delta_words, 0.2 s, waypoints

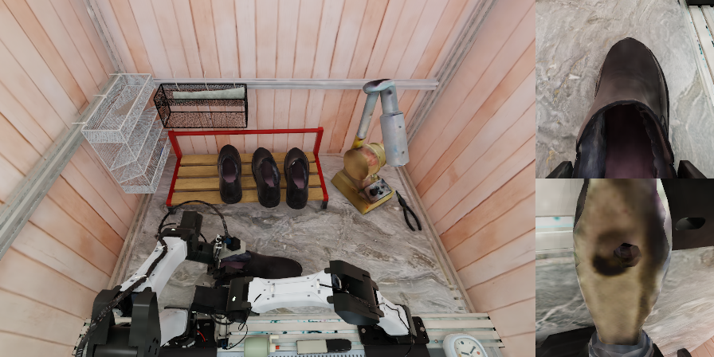R -138 821 209, -34 88 33, -94 -31 -14, 33. L -80 756 297, 83 56 3, 3 1 -100, 68. Camera 871, 1 77 64, 100 -1 0

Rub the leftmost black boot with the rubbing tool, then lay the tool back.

R right 4 up 19 away 12 cw 3 tipleft 2 close 33 L left 3 down 6 near 4 cw 1 tipleft 2 close 41
